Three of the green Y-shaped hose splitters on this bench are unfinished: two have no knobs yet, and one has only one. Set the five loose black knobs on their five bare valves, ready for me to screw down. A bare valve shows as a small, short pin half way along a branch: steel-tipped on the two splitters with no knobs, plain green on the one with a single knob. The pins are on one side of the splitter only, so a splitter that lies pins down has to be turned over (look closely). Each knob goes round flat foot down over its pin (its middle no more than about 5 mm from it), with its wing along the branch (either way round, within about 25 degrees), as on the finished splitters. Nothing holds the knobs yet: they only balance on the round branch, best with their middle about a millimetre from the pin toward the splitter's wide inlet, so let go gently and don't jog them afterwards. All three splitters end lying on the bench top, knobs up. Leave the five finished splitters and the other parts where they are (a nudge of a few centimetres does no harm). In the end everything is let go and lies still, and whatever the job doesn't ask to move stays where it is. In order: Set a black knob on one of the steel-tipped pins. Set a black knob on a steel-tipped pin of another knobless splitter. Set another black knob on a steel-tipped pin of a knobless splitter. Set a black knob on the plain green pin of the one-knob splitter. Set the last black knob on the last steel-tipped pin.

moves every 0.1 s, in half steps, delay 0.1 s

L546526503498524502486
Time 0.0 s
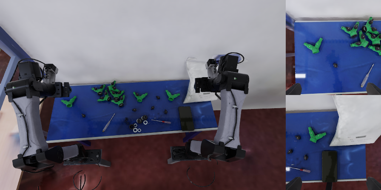C562 R579662347499589546600501501092 L401662341499588548600499503092

L590552503496548504486
L628570505495566508479
L636564506501574508486
L634558511505574509479
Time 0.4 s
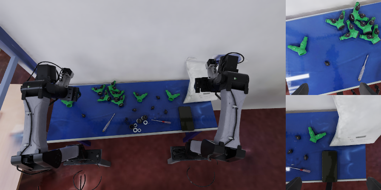C562 R579662347499589546600501501092 L416672340509591540598499479069

L629558515507574507485
L631560517506574505481
L635568519504574504488
L641574518502570504494
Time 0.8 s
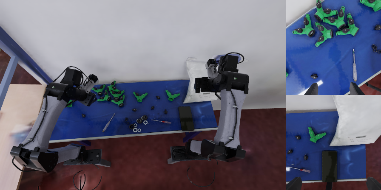C562 R579662347499589546600501501092 L437683341520592533582503443043

L643576514500568502500
L643574514500564500500
L643574514500562498500
L646574511498564498500
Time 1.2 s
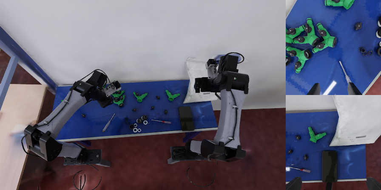C562 R579662347499589546600501501092 L458696342525594522558504418041

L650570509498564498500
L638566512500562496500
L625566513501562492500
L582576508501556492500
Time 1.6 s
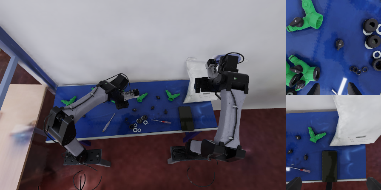C562 R579662347499589546600501501092 L479711343527596510530501405041

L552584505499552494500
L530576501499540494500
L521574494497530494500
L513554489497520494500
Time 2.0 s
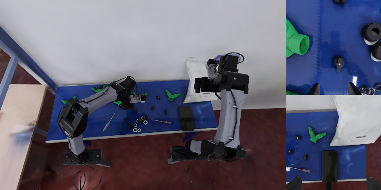C562 R579662347499589546600501501092 L486723345528596504509502400041

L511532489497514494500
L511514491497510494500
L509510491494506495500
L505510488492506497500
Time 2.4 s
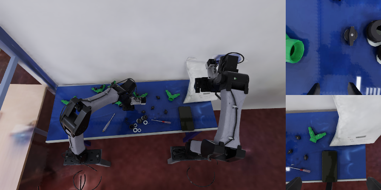C562 R579662347499589546600501501092 L486727346530595504504503400041

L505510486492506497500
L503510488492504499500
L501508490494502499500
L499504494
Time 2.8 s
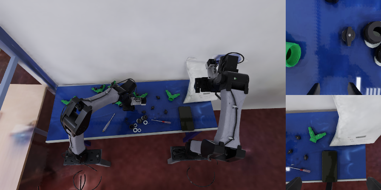C562 R579662347499589546600501501092 L487728345531595502502501400041

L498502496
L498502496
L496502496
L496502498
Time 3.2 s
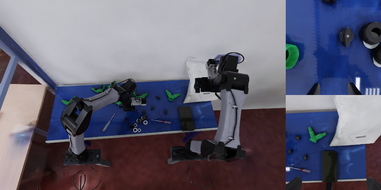C562 R579662347499589546600501501092 L488728344532595501501500400041

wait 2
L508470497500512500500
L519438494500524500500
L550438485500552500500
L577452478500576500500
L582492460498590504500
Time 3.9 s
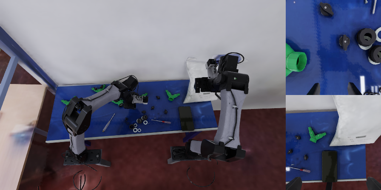C562 R579662347499589546600501501092 L492721346532595499488503401041

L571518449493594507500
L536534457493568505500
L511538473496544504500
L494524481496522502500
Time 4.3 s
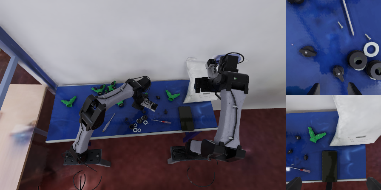C562 R579662347499589546600501501092 L505726342528595485450501413041

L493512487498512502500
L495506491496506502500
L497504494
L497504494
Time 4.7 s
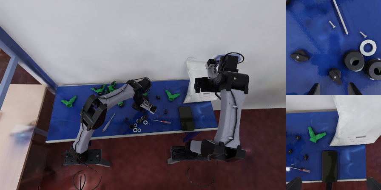C562 R579662347499589546600501501092 L504727341526595484445501417041

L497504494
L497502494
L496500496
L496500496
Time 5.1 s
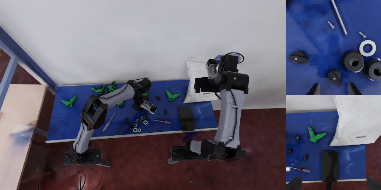C562 R579662347499589546600501501092 L504728340526595483444500417041

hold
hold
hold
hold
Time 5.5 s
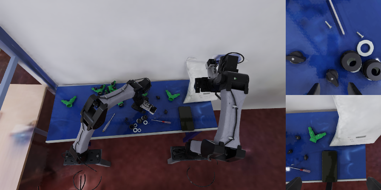C562 R579662347499589546600501501092 L504728340525595481444499417041

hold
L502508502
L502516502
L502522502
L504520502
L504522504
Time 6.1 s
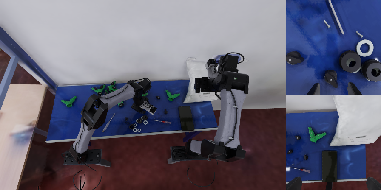C562 R579662347499589546600501501092 L503729339524595481444498417041

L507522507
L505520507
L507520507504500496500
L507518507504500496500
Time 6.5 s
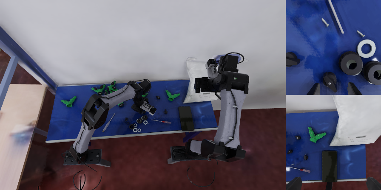C562 R579662347499589546600501501092 L503731339524595480444497417041

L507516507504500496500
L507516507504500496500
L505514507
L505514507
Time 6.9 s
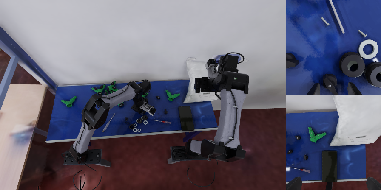C562 R579662347499589546600501501092 L503733339524595480444497417041

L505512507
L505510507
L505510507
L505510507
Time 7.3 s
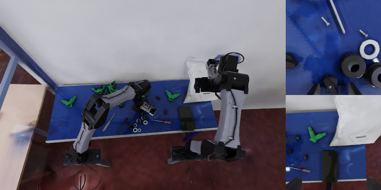C562 R579662347499589546600501501092 L503733339524595480444497417041

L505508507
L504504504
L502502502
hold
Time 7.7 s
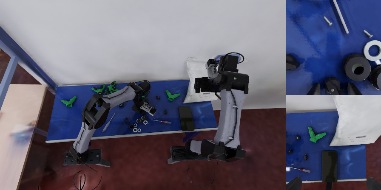C562 R579662347499589546600501501092 L504734340525595481444499417041

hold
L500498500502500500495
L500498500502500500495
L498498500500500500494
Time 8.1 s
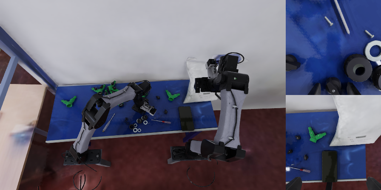C562 R579662347499589546600501501092 L504734340526595482444500417037

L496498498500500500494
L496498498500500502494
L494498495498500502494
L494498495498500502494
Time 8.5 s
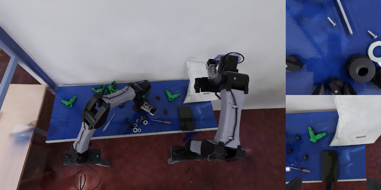C562 R579662347499589546600501501092 L505734341527595483444501417029

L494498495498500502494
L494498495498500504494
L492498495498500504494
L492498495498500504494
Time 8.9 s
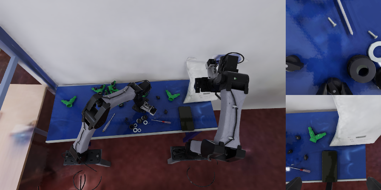C562 R579662347499589546600501501092 L505734341527595483444501417021

L494498495498500504494
L494498495498500502495
L494498495498500502495
L494498495498500502507
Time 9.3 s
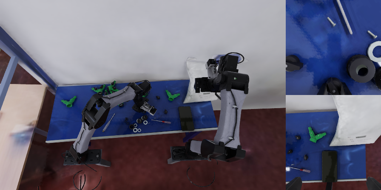C562 R579662347499589546600501501092 L505734341527595483444501417020

L494498495
L494464495
L494430495
L476404518
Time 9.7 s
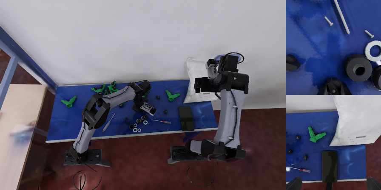C562 R579662347499589546600501501092 L503734339524595480444497417020

L467384551507500495500
L460432560509500491500
L452482561509500491500
L472526539509502493500
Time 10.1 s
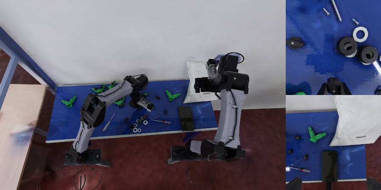C562 R579662347499589546600501501092 L497725343522595478444494417020

L496546524509504491500
L518534526513504487500
L525524531516502485500
L529516533516502485500
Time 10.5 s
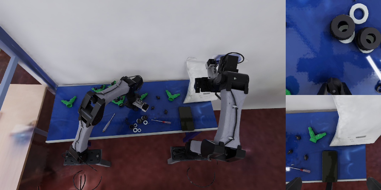C562 R579662347499589546600501501092 L491731343520595476445491417020

L525518531513502487500
L525514529513502489500
L523512526511500489500
L521510526511500491500
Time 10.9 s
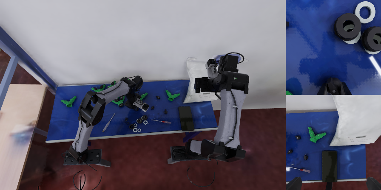C562 R579662347499589546600501501092 L492733344522595478444493417020

L520510524511500491500
L520508524511500491500
L520508524509500491500
L518506522509500493500
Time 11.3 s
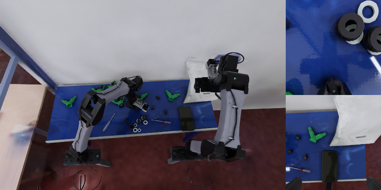C562 R579662347499589546600501501092 L493733345523595479444495417020

L514504518507500495500
L511502511504500496500
L507500509
L504498504
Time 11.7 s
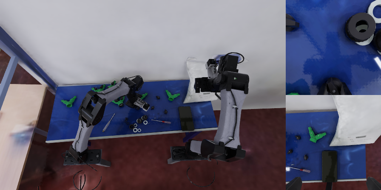C562 R579662347499589546600501501092 L494734347525595481444499417020

L504498502
L502496502
L502496502
L502496502
L502496502
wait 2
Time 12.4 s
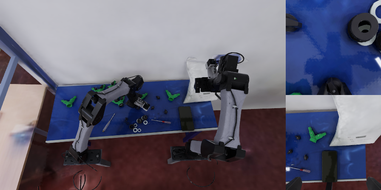C562 R579662347499589546600501501092 L495734348526595482444499417020

L500500500500500500525
L500500500500500500525
L500500500500500500514
hold
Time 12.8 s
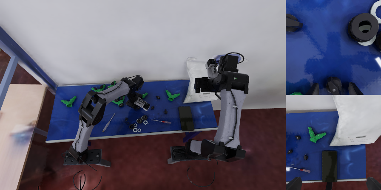C562 R579662347499589546600501501092 L495734348526595482444500417043

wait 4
L500484500
L500468500
L498456498498482500500
L493450491496464502500
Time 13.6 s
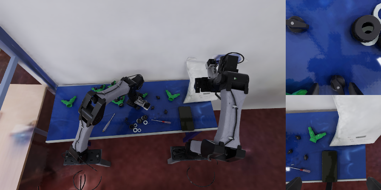C562 R579662347499589546600501501092 L496732349527595484444502417043

L491456487496436502496
L491458487498414502500
L498472496502412500500
L507486507506414499500
